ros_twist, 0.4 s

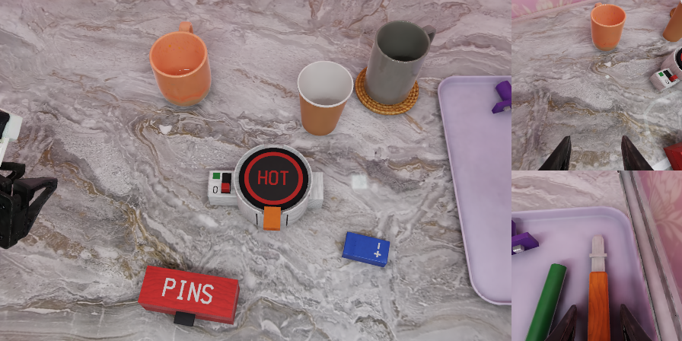R 389 -499 22, 74 -4 -67, -6 -100 -1, 41. L 262 290 165, 69 -32 -65, -42 -91 0, 46. Camera -5 1 723, 45 2 -89, 1 -100 -2

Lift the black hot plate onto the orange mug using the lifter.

right_twist: {linear: {x: 0.002, y: 0.000, z: 0.000}, angular: {x: 0.00, y: 0.00, z: 0.00}}
right_gripper: {position: 0.040}
left_twist: {linear: {x: 0.000, y: 0.000, z: 0.000}, angular: {x: 0.00, y: 0.00, z: 0.00}}
left_gripper: {position: 0.046}
